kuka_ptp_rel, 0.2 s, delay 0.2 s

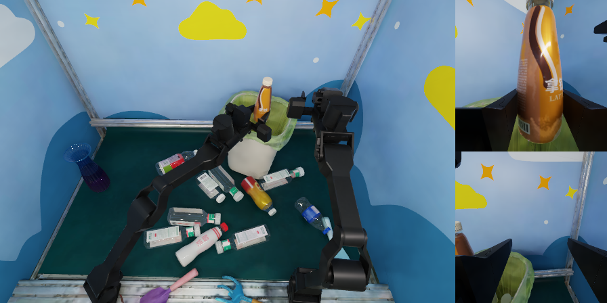R joints -4 82 89 -7 0 0, 459 -340 459, 100 -8 -1, -8 -100 0, 79. L joints -44 139 132 19 0 1, 506 -186 363, 70 -68 21, -70 -72 -1, 44. Camera -139 -67 889, 65 0 -76, 1 -100 1

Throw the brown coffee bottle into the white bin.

L: PTP_REL {A1 -0.01, A2 -2.34, A3 -2.77, A4 0.36, A5 0.02, A6 0.07}
L: GRIP(79.6)
